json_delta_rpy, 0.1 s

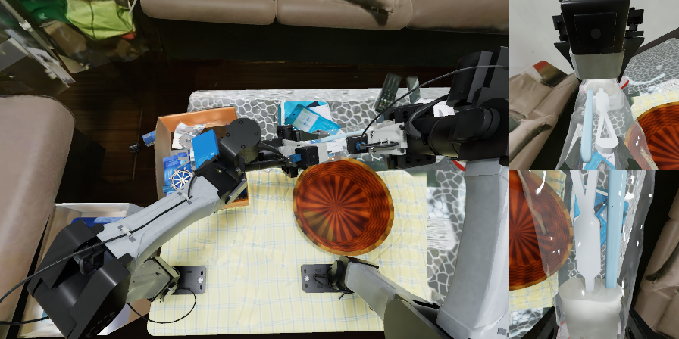R 280 -264 304, 46 9 -88, 87 14 47, 60. L 272 -148 288, 19 -98 -4, -85 -15 -51, 30. Camera 54 1 736, 34 -1 -94, -1 -100 1

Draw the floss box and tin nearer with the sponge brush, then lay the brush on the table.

{"right": {"position": {"x": 0.3, "y": 0.7, "z": -0.1}, "rotation": {"roll": 0.2, "pitch": -0.3, "yaw": -0.4}, "grip": 0.66}, "left": {"position": {"x": 0.4, "y": 0.2, "z": -0.4}, "grip": 0.00}}
